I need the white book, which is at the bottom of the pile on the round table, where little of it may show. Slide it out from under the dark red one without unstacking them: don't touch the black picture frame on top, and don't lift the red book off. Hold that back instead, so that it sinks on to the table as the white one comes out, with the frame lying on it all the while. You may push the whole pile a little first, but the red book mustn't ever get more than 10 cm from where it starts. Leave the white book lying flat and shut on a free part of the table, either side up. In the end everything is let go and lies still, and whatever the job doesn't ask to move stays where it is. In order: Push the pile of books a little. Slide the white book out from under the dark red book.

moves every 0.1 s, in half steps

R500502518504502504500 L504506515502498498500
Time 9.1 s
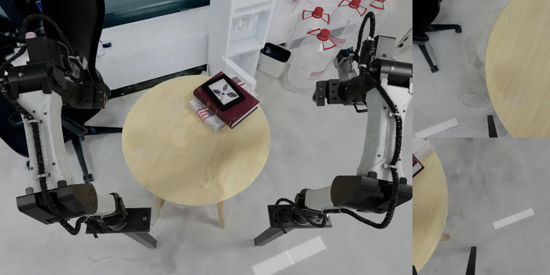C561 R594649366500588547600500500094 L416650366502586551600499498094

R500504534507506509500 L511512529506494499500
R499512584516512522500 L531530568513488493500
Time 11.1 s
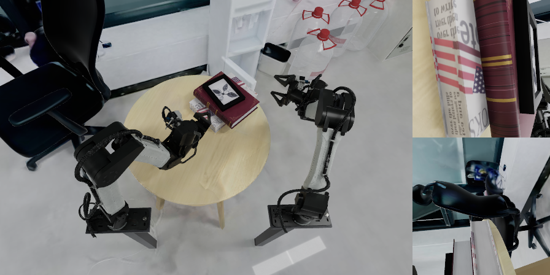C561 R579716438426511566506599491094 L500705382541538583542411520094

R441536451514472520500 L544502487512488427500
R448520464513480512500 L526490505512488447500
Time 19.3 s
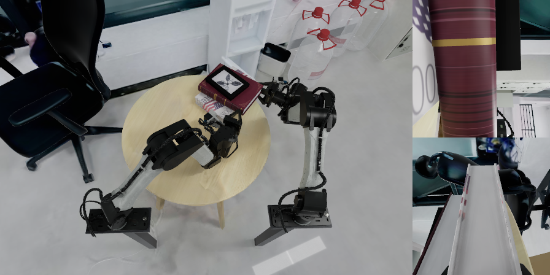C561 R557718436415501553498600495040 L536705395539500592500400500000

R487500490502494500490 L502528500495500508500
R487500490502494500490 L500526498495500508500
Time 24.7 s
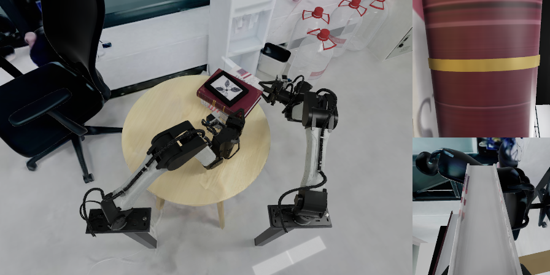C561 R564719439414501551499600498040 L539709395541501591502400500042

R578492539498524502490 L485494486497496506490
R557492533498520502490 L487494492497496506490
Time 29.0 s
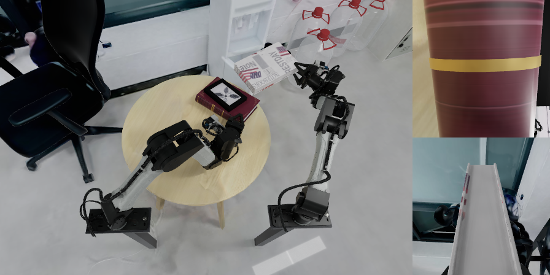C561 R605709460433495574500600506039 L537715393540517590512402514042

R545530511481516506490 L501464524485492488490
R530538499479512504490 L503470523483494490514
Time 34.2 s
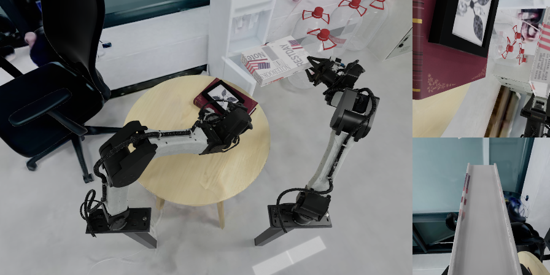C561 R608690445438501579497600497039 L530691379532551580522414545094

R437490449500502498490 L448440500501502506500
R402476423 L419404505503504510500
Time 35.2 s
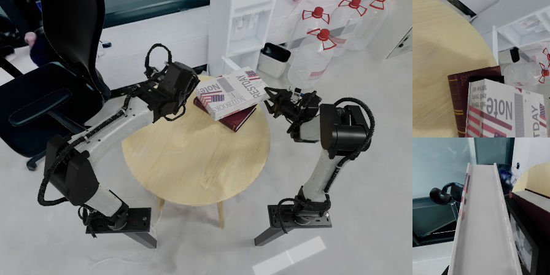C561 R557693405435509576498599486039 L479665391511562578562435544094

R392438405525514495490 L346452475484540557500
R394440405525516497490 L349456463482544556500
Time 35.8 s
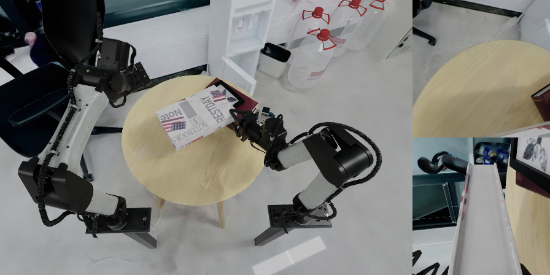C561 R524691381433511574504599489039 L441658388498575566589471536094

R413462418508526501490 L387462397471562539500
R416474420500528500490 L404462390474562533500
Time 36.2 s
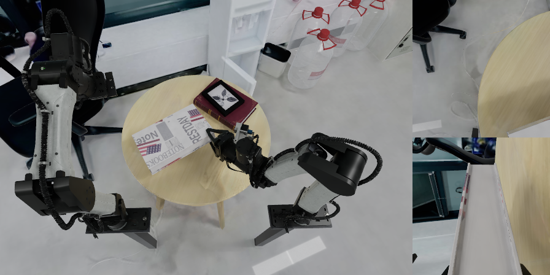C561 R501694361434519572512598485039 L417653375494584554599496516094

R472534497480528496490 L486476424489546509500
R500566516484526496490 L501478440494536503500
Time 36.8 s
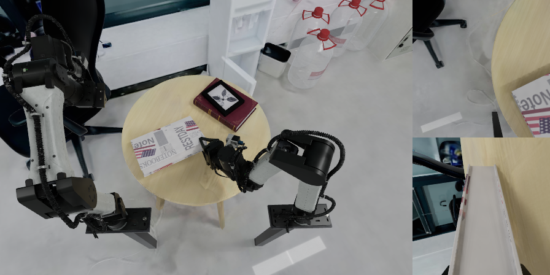C561 R497708361441530575513595472039 L414653368498588547600502500094

R519504506508508501490 L518478484509504493500
R522500504508508499490 L518478484509504493500
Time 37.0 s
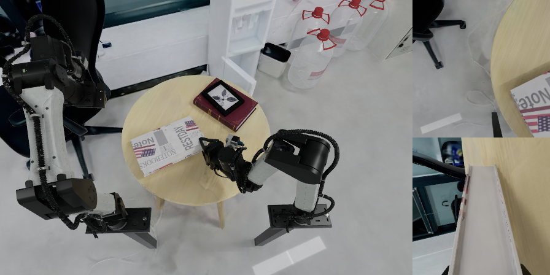C561 R497709361441529576512596473039 L415652367499587548600502499094

R522498502506508499490 L515482488507502493500
R522498502506508499490 L509488493505502494500
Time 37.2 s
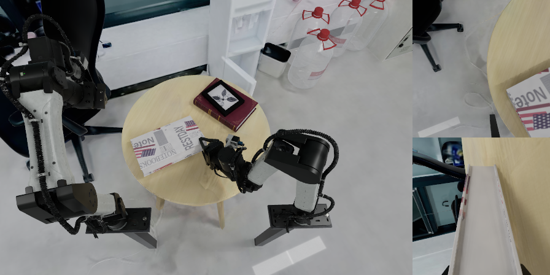C561 R497709361441528576511596473039 L416651366501587550600501498094

R522496502506506499490 L504496498
R522498504506508499490
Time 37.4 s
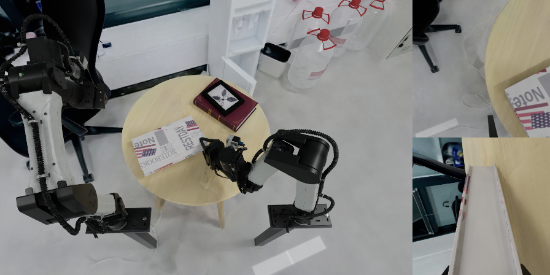C561 R498709361441528576511596473039 L416650366502586551600499498094

R518496504504506498490
R512496503504504498490
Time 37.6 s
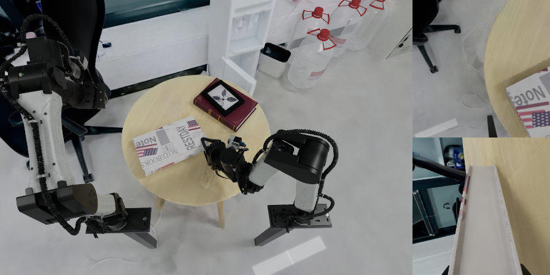C561 R499709361443528577511596474039 L416650366502586551600499497094

R508496503
R504496502
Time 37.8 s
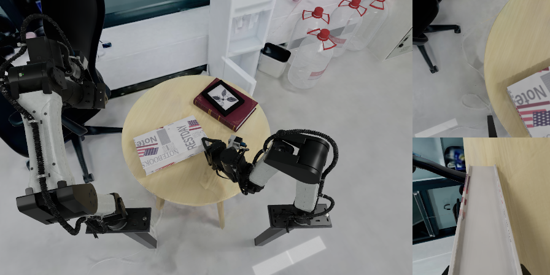C561 R500709361443527578511596474039 L416650366502586551600499497094

R502496502
hold
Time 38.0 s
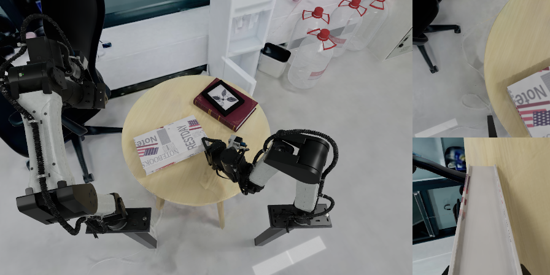C561 R500709361443527578511596475039 L416650366502586551600499497094

hold
R498502504497498490514
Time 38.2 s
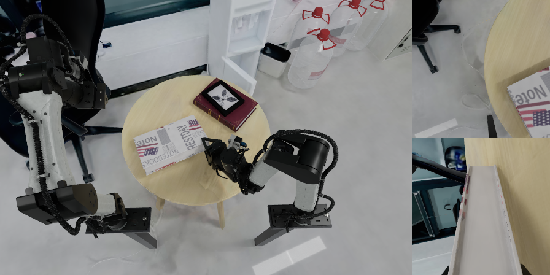C561 R500709361443527578511596475039 L416650366502586551600499497094

R495504506496498481511
R498514504490498479520
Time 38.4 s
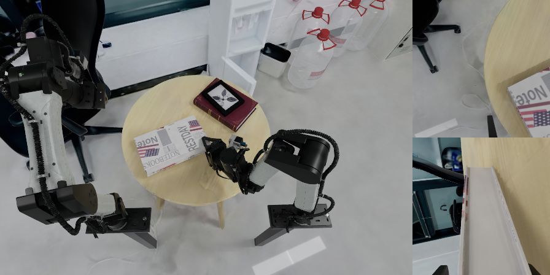C561 R500710361444529578514596474050 L416650366502586551600499497094

R494516501486496480509
R501512490484496484510
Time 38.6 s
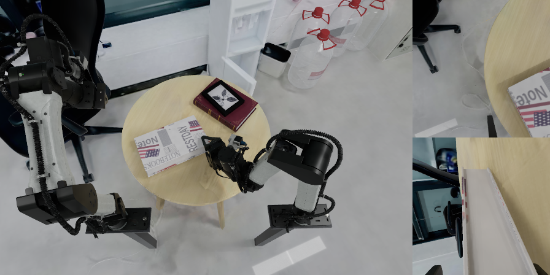C561 R500711362446533577519594472060 L416650366502586551600499497094

R506512479480496484505
R516506462479496486505
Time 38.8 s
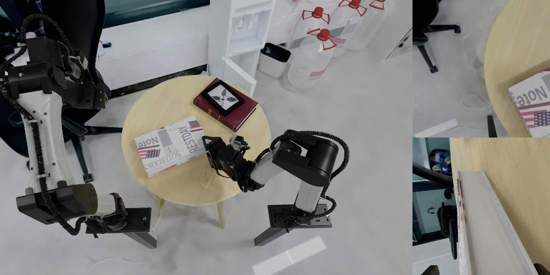C561 R502711361447537576521593470064 L416650366502586551600499497094

R524506446477496485500
R535504436474496483506
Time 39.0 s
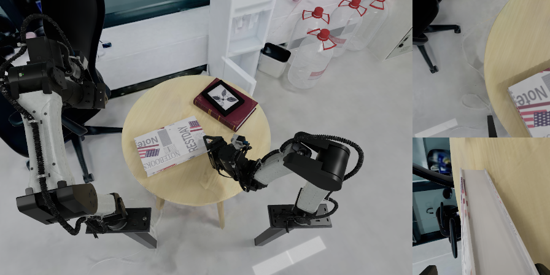C561 R503708358447539575522592468067 L416650366502586551600499497094

R544504429472498481500
R543478438472498479514
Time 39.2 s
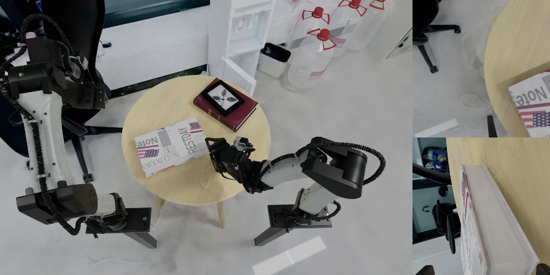C561 R505704354447542573523591465073 L416650366502586551600499497094

R540458446470500477512
R533448459471500473518
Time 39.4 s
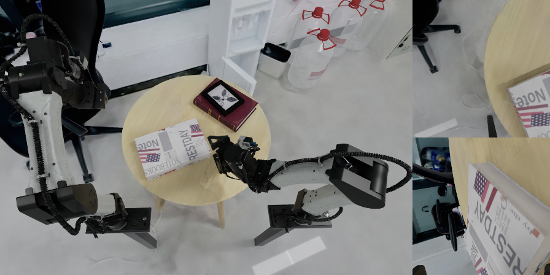C561 R507697352447545572523589462084 L416650366502586551600499497094

R522438468471498473513
R523464472473498471507
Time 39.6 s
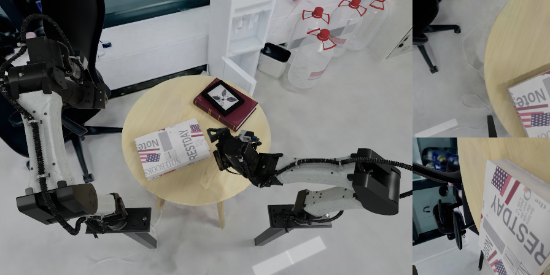C561 R506688352448547572524588460093 L416650366502586551600499497094

R525490471473496471500
R526518469477496473500
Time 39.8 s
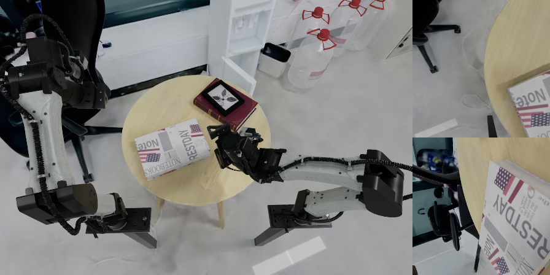C561 R507686352451551570528586457093 L416650366502586551600499497094

R521524472480496480500
R515520474483496486500
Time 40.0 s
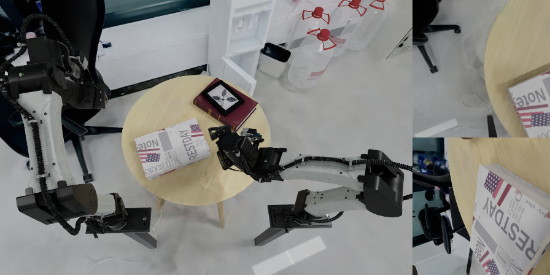C561 R508688351453555569531584455093 L416650366502586551600499497094

R508510479487496492500
R504504480489496495500
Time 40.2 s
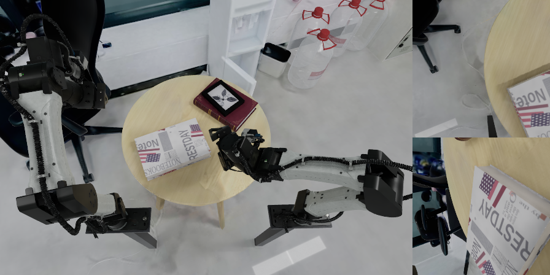C561 R509688351454556569532583454093 L416650366502586551600499497094

R502500480488496497500
R502502482490494497500
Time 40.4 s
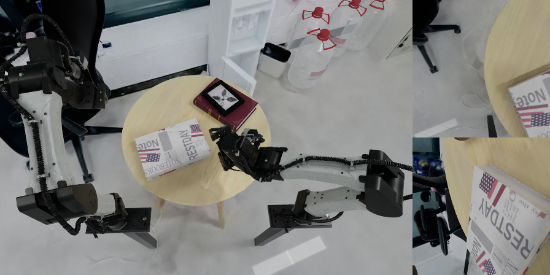C561 R509687350454557568532582453093 L416650366502586551600499497094

R502506484492494495500
R504512486493496493500
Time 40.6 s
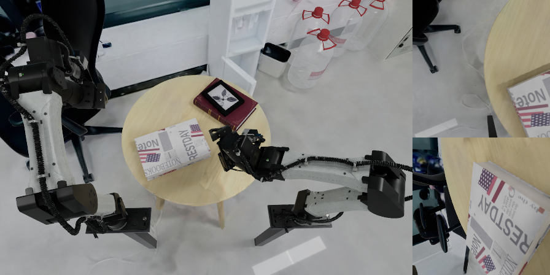C561 R509687349453558567532582452093 L416650366502586551600499497094

R503512492494498495500
R502506496
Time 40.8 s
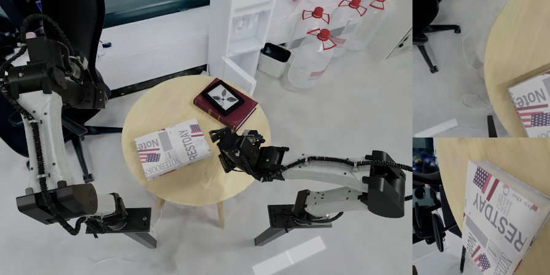C561 R509688348453560565534580451093 L416650366502586551600499497094

hold
hold
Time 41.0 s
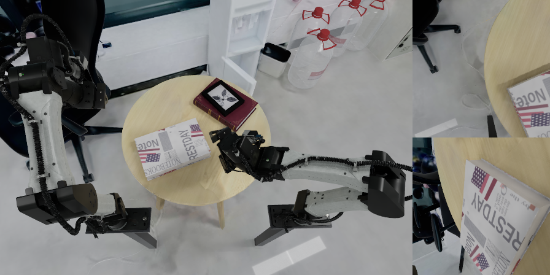C561 R509688348453560565534580450093 L416650366502586551600499497094

hold
hold
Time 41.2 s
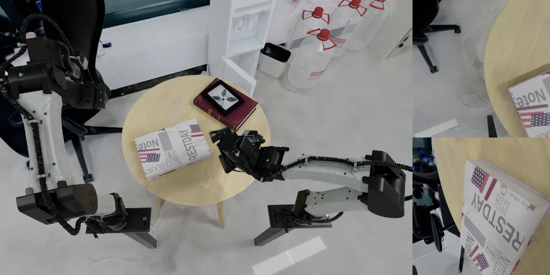C561 R509688348453560565535580450093 L416650366502586551600499497094

hold
hold
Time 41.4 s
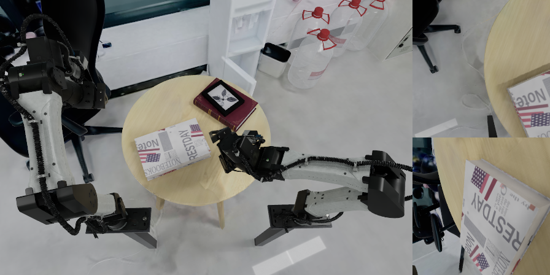C561 R509688348453560565535580450093 L416650366502586551600499497094

hold
hold
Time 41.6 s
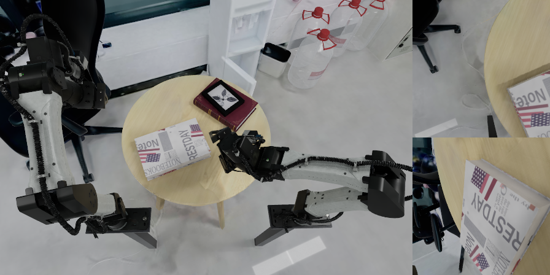C561 R509688348453560565535580450093 L416650366502586551600499497094

hold
hold
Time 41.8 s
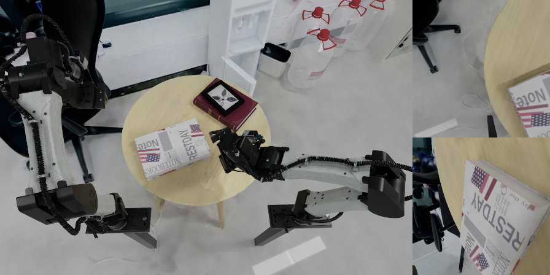C561 R509688348453560565535580450093 L416650366502586551600499497094

hold
hold
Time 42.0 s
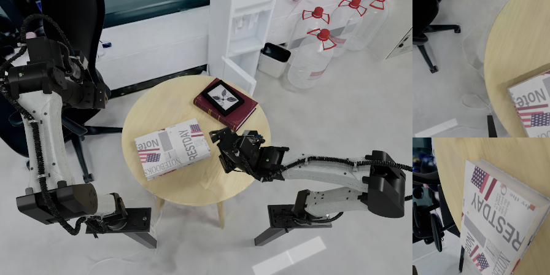C561 R509688348453560565535580450093 L416650366502586551600499497094

hold
hold
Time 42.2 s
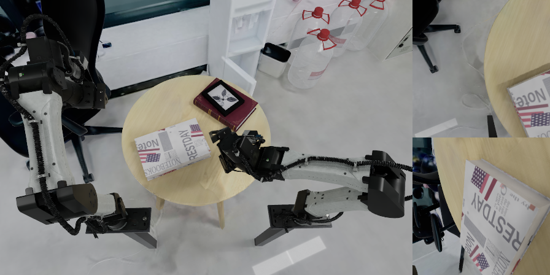C561 R509688348453560565535580450093 L416650366502586551600499497094

done
